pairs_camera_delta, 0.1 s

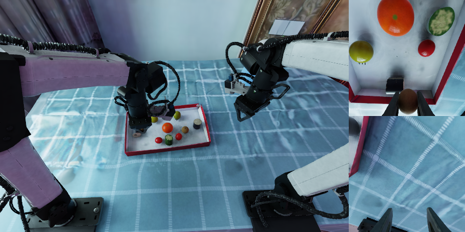R 246 -3 560, -1 62 79, 82 -45 36, 47. L -113 42 571, -3 63 78, 21 76 -61, 24. Camera 551, 1 -61 -80

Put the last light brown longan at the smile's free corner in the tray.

R: position x=+14 y=+1 z=-11 rotation rx=+0.0 ry=+1.5 rz=+1.9 grip=+1 | L: position x=+19 y=-7 z=+0 rotation rx=+1.5 ry=+0.9 rz=-0.7 grip=-4
